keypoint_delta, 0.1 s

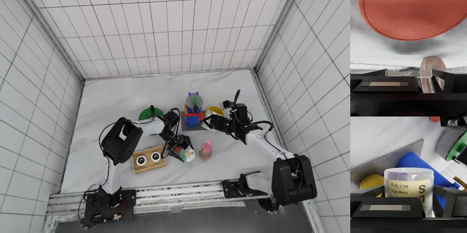R 163 823 444, -59 64 50, -77 -63 -10, 73. L 40 890 302, 68 52 -51, 64 -8 76, 76. Camera 933, -2 86 50, 100 2 0

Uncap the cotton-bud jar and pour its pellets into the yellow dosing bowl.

R500500500496497500503503501 L497507495492507487498493497
